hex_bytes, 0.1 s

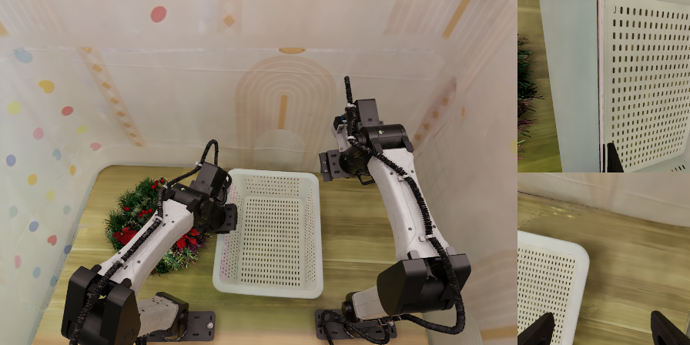R 195 664 447, -10 93 36, 99 5 16, 77. L -86 782 349, 31 93 17, 95 -31 -6, 2. Camera 909, -1 83 55, 100 1 0

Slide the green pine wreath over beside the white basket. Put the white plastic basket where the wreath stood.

7E08327DD7F38108012DF7F17FD85A7F97EF80FFFF
